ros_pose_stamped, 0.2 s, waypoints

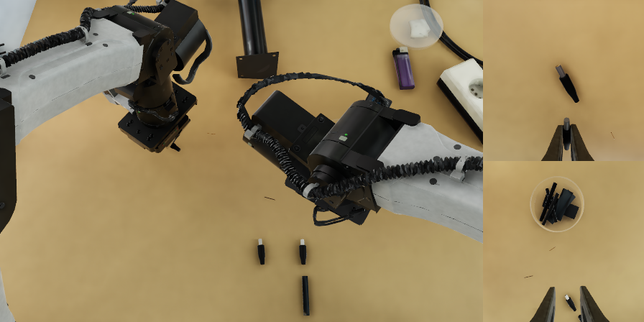R 231 -115 107, 32 -15 -93, -49 -87 -2, 25. L 331 129 33, -2 1 -100, 81 -58 -2, 8. Camera 2 -3 711, 40 2 -92, 1 -100 -1
right_pose: {position: {x: 0.2309, y: -0.1153, z: 0.1072}, orientation: {x: 0.951, y: -0.252, z: 0.177, w: 0.034}}
right_gripper: {position: 0.0246}
left_pose: {position: {x: 0.3307, y: 0.1286, z: 0.0330}, orientation: {x: -0.890, y: -0.456, z: 0.007, w: 0.010}}
left_gripper: {position: 0.0082}

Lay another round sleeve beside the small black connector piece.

right_pose: {position: {x: 0.2635, y: -0.1246, z: 0.1116}, orientation: {x: 0.942, y: -0.302, z: 0.141, w: 0.039}}
right_gripper: {position: 0.0242}
left_pose: {position: {x: 0.3265, y: 0.1306, z: 0.0565}, orientation: {x: -0.891, y: -0.455, z: 0.001, w: 0.003}}
left_gripper: {position: 0.0026}
